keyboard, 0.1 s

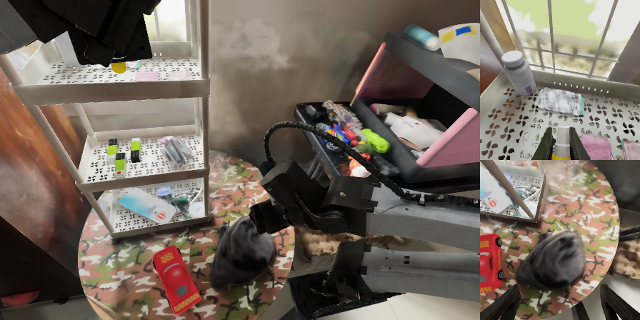R 119 493 304, -25 83 50, 90 1 44, 80. L -206 173 425, -41 41 81, 89 0 45, 18. Camera 745, 7 72 69, 99 -10 0

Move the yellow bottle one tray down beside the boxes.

L> d4 r5 s8 i3 j1 x4
